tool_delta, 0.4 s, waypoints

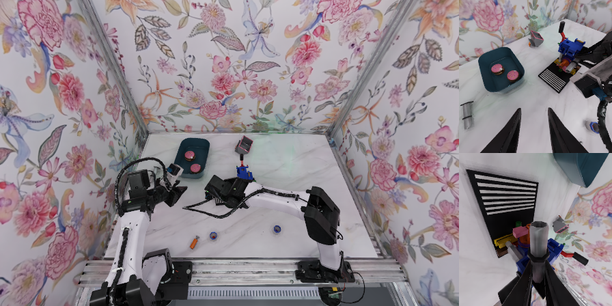R 32 747 431, 10 69 71, -22 -68 70, 17. L -187 692 395, 51 56 65, 78 2 -62, 41. Camera 882, 1 77 63, 100 -1 0

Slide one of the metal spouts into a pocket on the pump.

R500500500501500501483 L500499500499499500501
